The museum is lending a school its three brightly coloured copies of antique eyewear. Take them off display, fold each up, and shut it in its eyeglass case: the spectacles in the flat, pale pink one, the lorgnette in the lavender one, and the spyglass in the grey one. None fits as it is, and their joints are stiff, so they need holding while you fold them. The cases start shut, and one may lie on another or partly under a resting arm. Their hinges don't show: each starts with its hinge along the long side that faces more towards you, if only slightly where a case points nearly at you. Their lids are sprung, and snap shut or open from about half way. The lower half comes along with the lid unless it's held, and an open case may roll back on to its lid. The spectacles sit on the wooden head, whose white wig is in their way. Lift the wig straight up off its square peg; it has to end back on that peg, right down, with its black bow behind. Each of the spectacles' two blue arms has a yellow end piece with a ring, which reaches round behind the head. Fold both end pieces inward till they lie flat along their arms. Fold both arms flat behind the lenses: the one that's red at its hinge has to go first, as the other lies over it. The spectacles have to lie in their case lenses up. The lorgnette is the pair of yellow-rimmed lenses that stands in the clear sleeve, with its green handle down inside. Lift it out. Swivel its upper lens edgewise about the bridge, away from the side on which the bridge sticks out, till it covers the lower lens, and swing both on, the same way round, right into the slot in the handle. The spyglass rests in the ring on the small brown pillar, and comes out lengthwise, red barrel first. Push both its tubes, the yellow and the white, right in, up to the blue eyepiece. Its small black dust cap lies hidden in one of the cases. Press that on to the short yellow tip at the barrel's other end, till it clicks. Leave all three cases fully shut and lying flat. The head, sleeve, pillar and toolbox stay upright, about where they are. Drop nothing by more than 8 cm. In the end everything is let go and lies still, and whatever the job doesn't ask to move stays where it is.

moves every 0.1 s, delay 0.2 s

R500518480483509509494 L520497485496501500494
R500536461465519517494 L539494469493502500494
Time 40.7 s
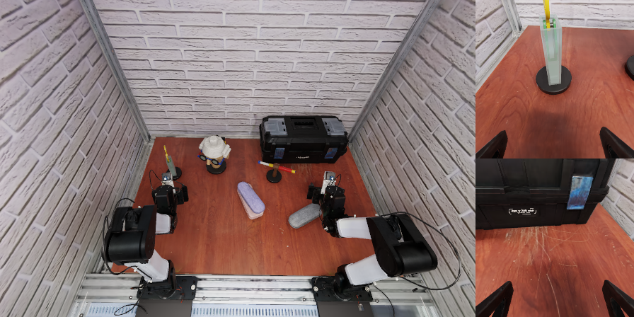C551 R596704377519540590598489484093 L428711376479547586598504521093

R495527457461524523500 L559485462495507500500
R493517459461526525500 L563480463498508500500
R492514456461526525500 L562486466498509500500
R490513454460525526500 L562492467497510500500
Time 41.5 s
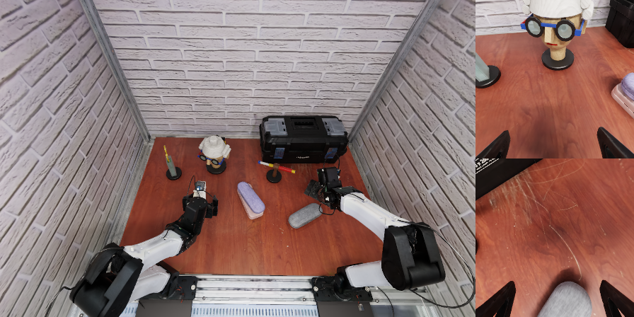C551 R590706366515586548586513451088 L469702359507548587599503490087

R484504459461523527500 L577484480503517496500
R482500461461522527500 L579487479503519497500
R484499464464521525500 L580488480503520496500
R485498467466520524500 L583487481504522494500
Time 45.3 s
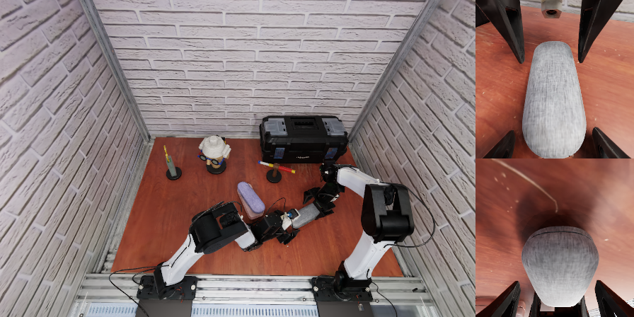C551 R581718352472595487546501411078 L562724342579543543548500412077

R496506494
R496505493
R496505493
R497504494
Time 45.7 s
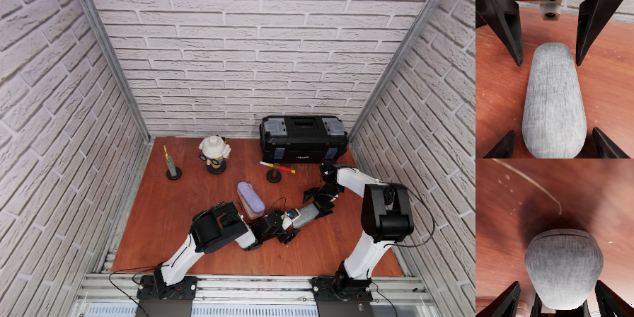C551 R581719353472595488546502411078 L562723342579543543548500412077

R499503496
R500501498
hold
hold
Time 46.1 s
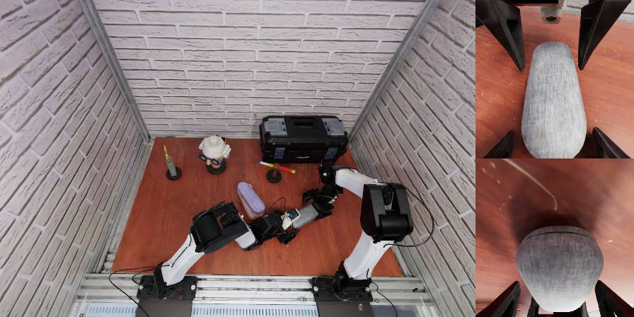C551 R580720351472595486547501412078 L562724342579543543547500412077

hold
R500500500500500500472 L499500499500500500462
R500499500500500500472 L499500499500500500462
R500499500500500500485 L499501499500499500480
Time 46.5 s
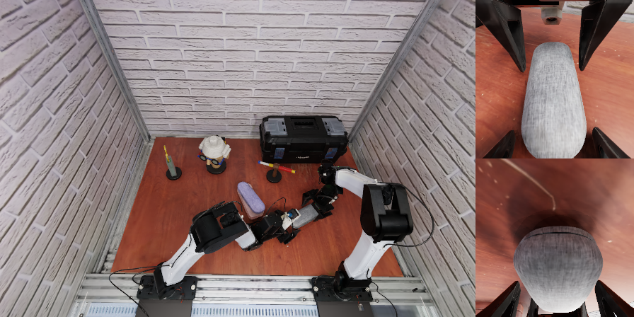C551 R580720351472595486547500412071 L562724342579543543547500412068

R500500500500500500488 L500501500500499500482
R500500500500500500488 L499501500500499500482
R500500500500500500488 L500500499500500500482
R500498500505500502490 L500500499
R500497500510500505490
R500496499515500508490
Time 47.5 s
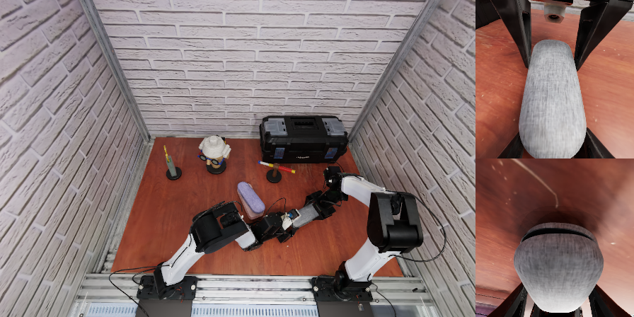C551 R580719351465594500546517413062 L562724342580543543547501412058

R501494499522499512490
R501494498524499513490
R501494497526499514490
R501494497527499514490
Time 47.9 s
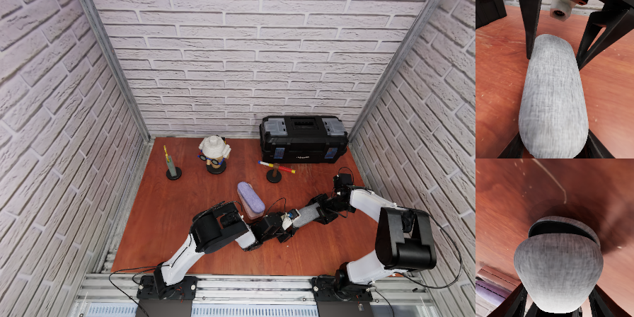C551 R581717350455587519543540419062 L562724342580543543547501412058

R501495496527499514490
R501496496526499513490
R501496496526498513490
R501496496525498512490 L499501500497499499490
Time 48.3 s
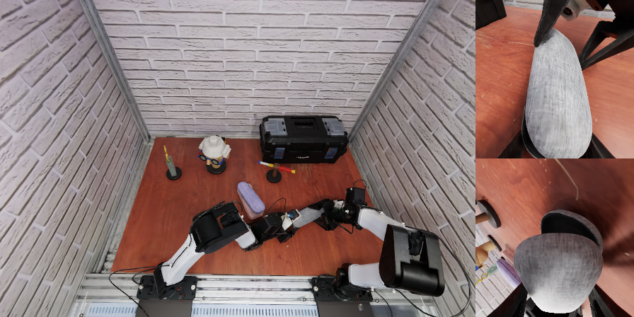C551 R581715348443569544533569435062 L562724342580543543546502411059

R501497496523498511490 L499501500497499499490
R501498496521498509490
R501499496519498508490
R501500496518498506490
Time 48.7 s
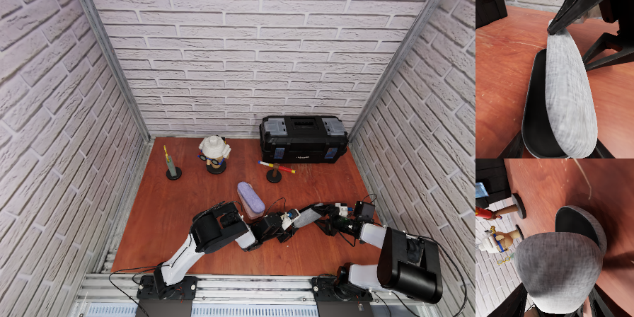C551 R583714347435548559521586454062 L562723342580542543548499412058

R500500496517499505490
R500501496514499503490 L500502500
R499501497511499501490 L499502500502501502490
R499501498507499499490 L500502500502501502490
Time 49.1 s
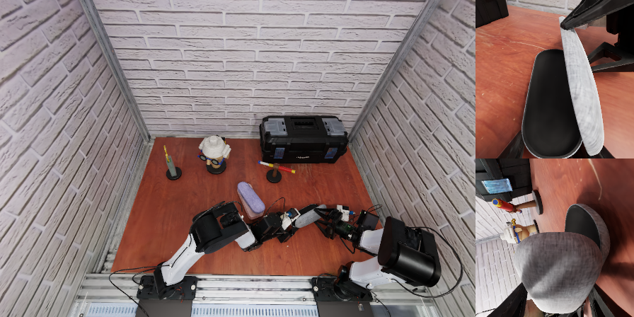C551 R583714346431531565513594469062 L562723342580542543548498412058

R498502498504499498490 L500502500502501503490
R498502498503499497490 L500502500502501502490
R498502499503499497490 L500502500502501502490
R498502499503499497490 L500502500
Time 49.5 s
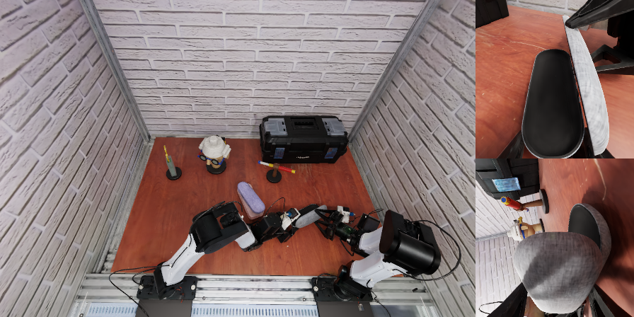C551 R583714346430528566511595472062 L562723342580542543548498413058

R498502499502499497490 L500502500
R498502499502499497490 L500502500
R498502498502499497490
R498502498502499497490
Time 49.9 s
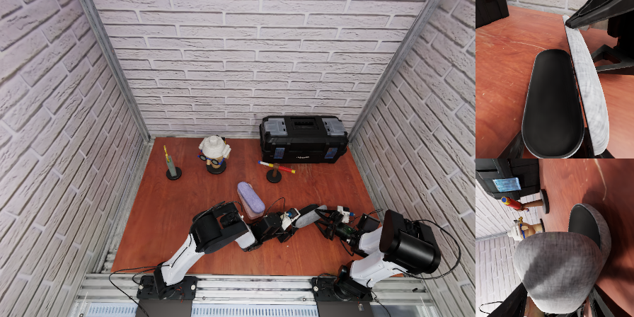C551 R583714346430527567511595472062 L562723342580542543548498413058

R498502499502499497490
R498502499502499497490
R498502499502499497490
R499502499501499498490
R499502499
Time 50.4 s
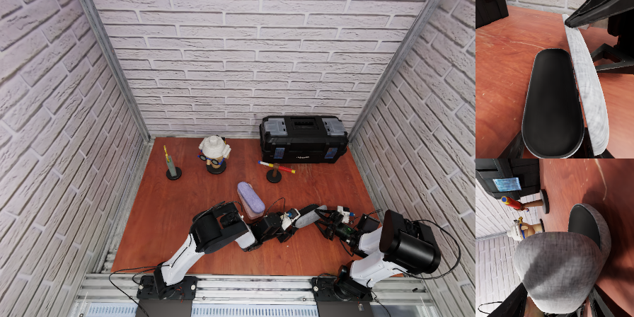C551 R583714346431527567511596473062 L562723342580542543548499412057

R499502499
R499501499501499498516
R499501499501499498516
R499501499501499498512
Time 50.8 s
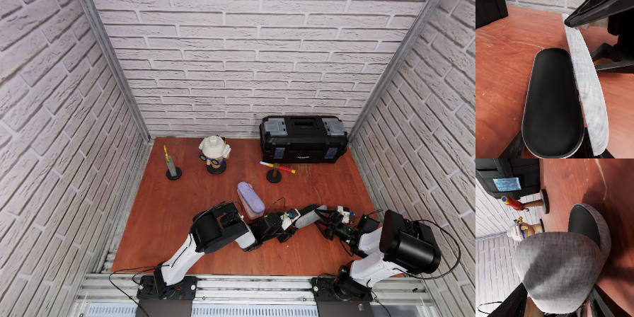C551 R583714345431527567512596473064 L562724342580542543548500412057

R503498503
R509493499
R514488494
R517482491 L499501499500500501532
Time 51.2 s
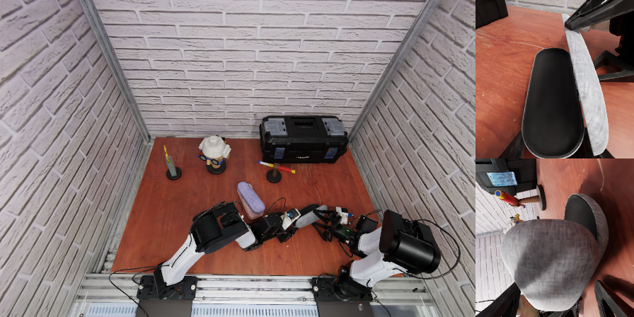C551 R582715344430529565514595473077 L562723342580542543548500412057

R513480487 L499501499500500500532
R507476483499497505500 L499500500500500500523
R503470481498497506500 L500497501
R500460483499497506500 L495490497
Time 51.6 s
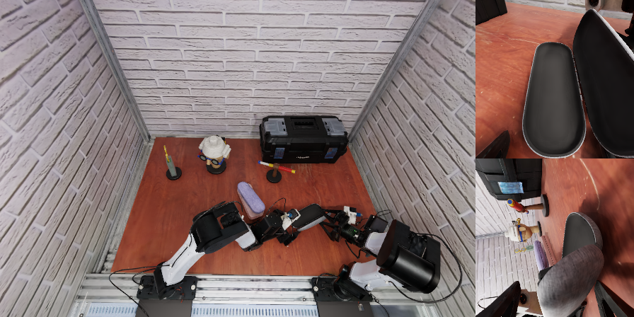C551 R589711343434531568518595474077 L562725342579544543548500412088

R498454485500497506500 L489483494
R495459487500498507500 L482475490
R495465489499499508500 L478467489
R494476492499500508500 L481458490
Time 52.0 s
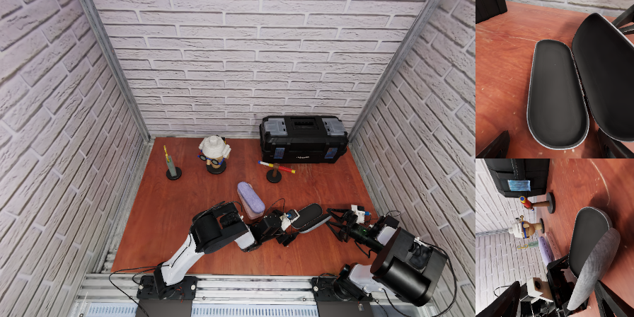C551 R592702340433532566520595475077 L560725341579545543548500412088

R497482496500501507500 L484455492501500497500
R499486499501501505500 L488461494501500497500
R501487502503501504500 L490469495
R502487503503502503500 L493482496
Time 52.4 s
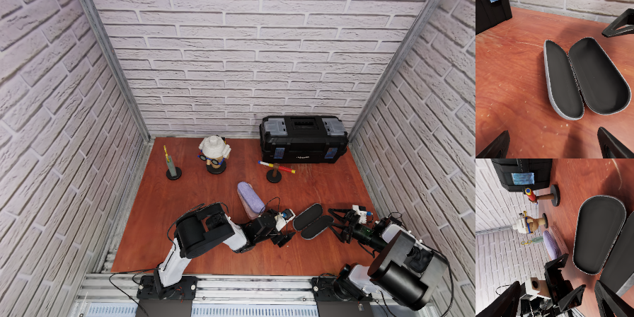C551 R590698337430532564517594472077 L554715338579544543548500412088

R503487504503502503500 L494489497
R503489503503502503500 L496492498
R502492502501501503500 L497490499
R500496501 L498488499
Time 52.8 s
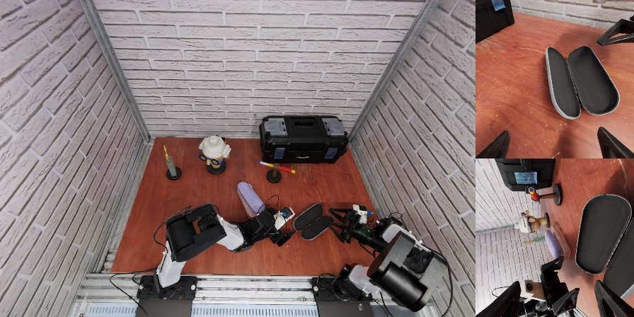C551 R590696338430530565516595474077 L552712337579545543548500412088

L498488499
L499488500
L500491500
L500496500
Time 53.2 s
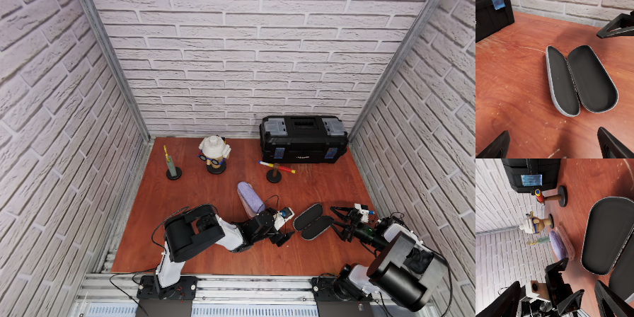C551 R590694338430528566514596475077 L552710337579544543548500412088

hold
hold
hold
hold
